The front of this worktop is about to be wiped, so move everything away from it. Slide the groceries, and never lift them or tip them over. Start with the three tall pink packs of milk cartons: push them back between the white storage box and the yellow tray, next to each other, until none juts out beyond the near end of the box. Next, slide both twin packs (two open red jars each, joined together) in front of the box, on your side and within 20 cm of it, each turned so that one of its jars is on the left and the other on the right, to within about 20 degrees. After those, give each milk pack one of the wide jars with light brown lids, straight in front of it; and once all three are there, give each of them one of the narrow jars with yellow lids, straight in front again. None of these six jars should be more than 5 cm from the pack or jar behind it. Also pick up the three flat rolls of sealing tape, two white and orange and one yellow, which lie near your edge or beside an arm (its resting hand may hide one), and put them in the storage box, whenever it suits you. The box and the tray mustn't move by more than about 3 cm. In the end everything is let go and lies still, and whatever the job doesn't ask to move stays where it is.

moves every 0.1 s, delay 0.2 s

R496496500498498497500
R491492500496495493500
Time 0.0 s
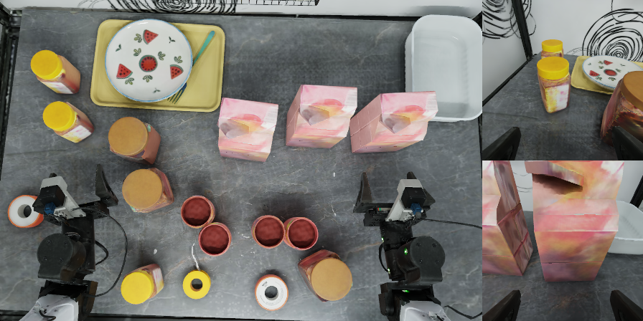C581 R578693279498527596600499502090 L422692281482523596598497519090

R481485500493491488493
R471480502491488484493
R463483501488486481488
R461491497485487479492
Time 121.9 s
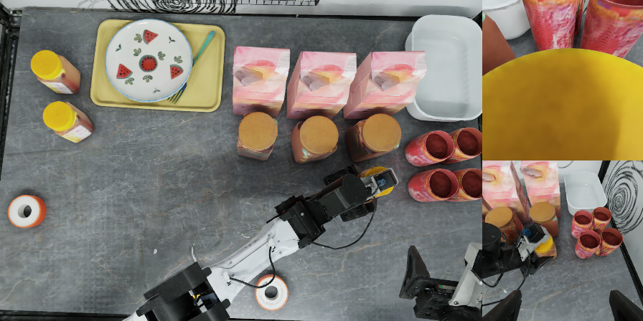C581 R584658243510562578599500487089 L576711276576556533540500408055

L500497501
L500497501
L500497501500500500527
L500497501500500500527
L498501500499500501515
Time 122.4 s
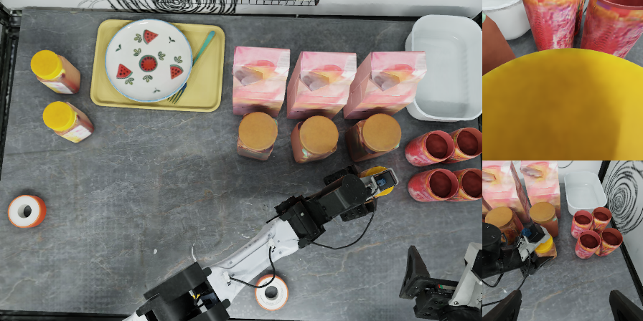C581 R584658243510562578599500487089 L577710276577555533540500408061

L496504498498500503500
L496505498498500504500
L496505498498500503500
L490495495498500503500
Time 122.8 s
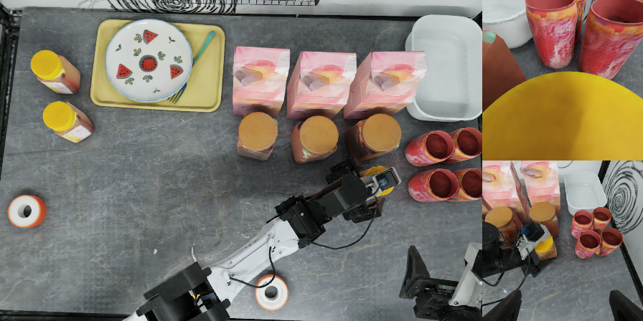C581 R584658243510562578599500487089 L577709276578553534540500408081

L485484493
L478472489
L476460488
L476455487
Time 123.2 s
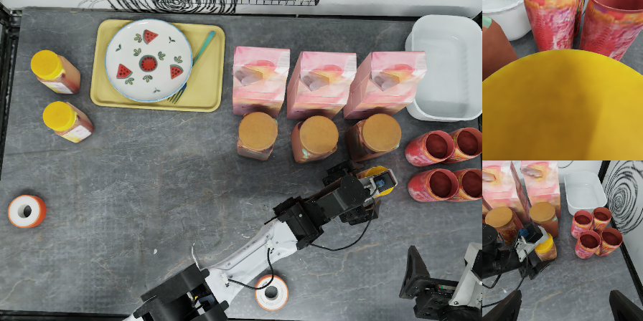C581 R584658243510562578599500487089 L575709275576556533540500408081

L476457488
L474464488
L472470488
L463471489498495503500
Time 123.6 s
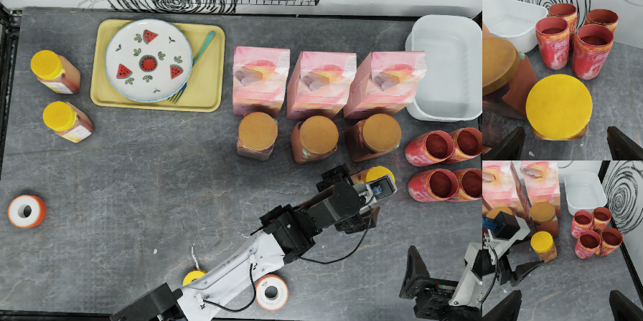C581 R584658243510562578599500487089 L569694271578553533540500408081

L456469489497490503500
L451473493497485503500
L450479499497483502500
L450488503497481502500
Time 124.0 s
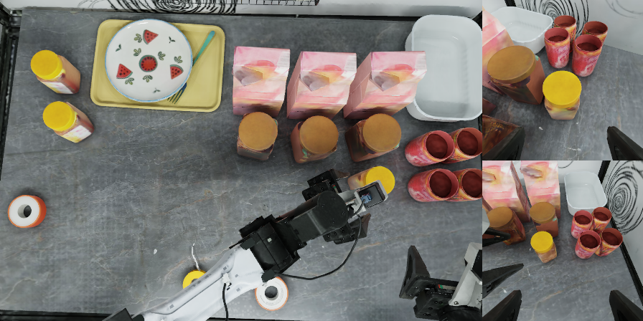C581 R584658243510562578599500487089 L558682267576554536543500410081

L461501505496485503500
L460505507496485503500
L457504507496484502500
L449503506496482502500
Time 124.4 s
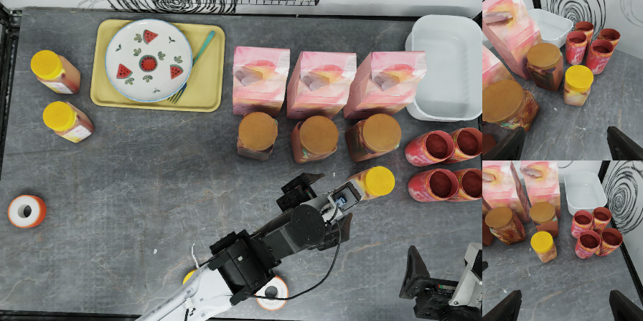C581 R584658243510562578599500487089 L546674267570554546555499417081

L460499506497485501500
L460498507498485501500
L458502508497484501500
L449507508496483503500
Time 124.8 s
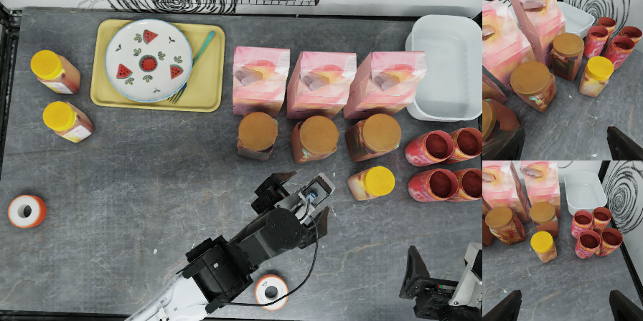C581 R584658243510562578599500487089 L535672269563556554566498425081

L459507507496486502500
L458506507497485502500
L457507506497485502500
L449510506496483503500
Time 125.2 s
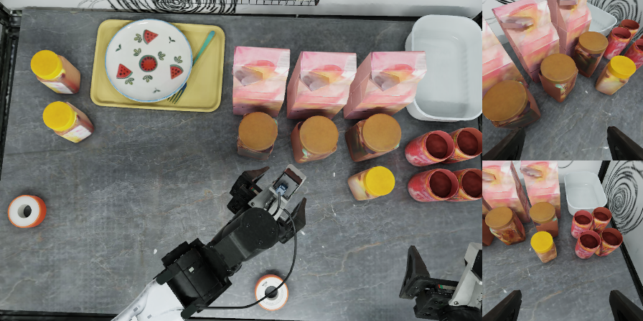C581 R584658243510562578599500487089 L523671272555557561576497435081

L458508506497486502500
L458508506497485502500
L457510506496485502500
L449512507496483503500
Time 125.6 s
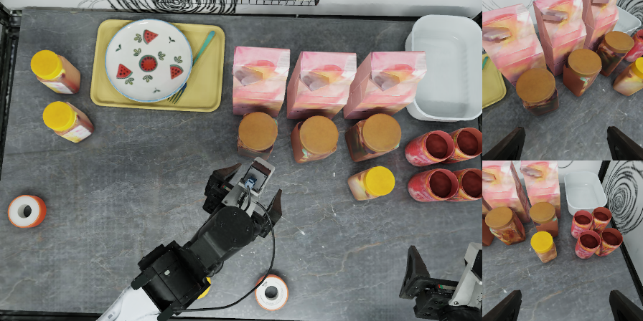C581 R584658243510562578599500487089 L511670275546557568584496446081

L458511505496486503500
L458511505497486503500
L457512505496485502500
L449515506496483503500
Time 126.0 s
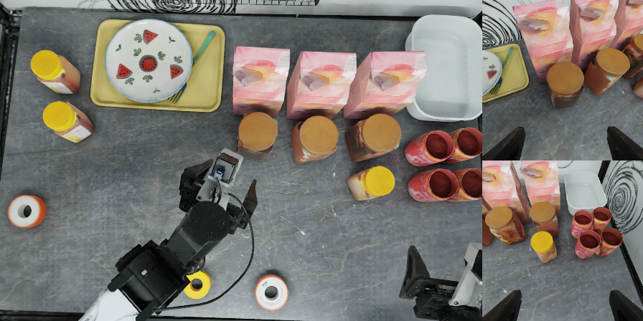C581 R584658243510562578599500487089 L500670278537559572590496457081

L458513504496486503500
L459512503496486502500
L457513504496486502500
L449515505496483502500
